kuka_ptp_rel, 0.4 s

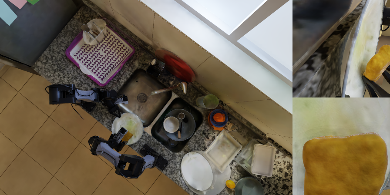R joints 108 110 71 -78 16 108, -31 -80 191, 39 -34 -86, -2 -93 36, 49. L joints -48 84 11 29 52 -54, 74 42 181, -28 -85 -45, -12 -43 89, 3. Camera 208 -82 1473, 6 4 -100, 62 -79 0

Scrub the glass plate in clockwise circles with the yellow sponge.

R: PTP_REL {A1 -1.14, A2 1.91, A3 4.22, A4 0.90, A5 1.75, A6 -0.56}
R: GRIP(10.2)
L: PTP_REL {A1 0.15, A2 0.10, A3 0.07, A4 -0.17, A5 0.24, A6 0.34}
L: GRIP(0.0)
